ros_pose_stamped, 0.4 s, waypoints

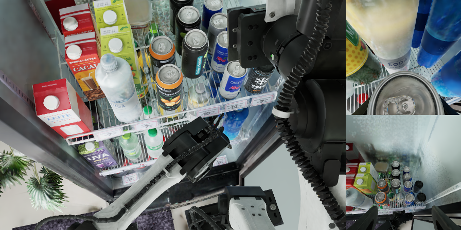R 239 -199 847, 84 -9 -54, -8 -100 5, 74. L 318 -201 147, 78 -25 -57, -32 -95 -2, 66. Camera -17 -15 1210, 35 -8 -93, -23 -97 0
right_pose: {position: {x: 0.2394, y: -0.1989, z: 0.8472}, orientation: {x: 0.877, y: -0.022, z: 0.478, w: 0.040}}
right_gripper: {position: 0.0738}
left_pose: {position: {x: 0.3182, y: -0.2008, z: 0.1471}, orientation: {x: 0.875, y: -0.148, z: 0.457, w: 0.066}}
left_gripper: {position: 0.0657}

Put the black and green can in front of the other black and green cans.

right_pose: {position: {x: 0.2394, y: -0.1989, z: 0.8472}, orientation: {x: 0.877, y: -0.022, z: 0.478, w: 0.039}}
right_gripper: {position: 0.0747}
left_pose: {position: {x: 0.2770, y: -0.2392, z: 0.2052}, orientation: {x: 0.831, y: -0.259, z: 0.467, w: 0.155}}
left_gripper: {position: 0.0249}
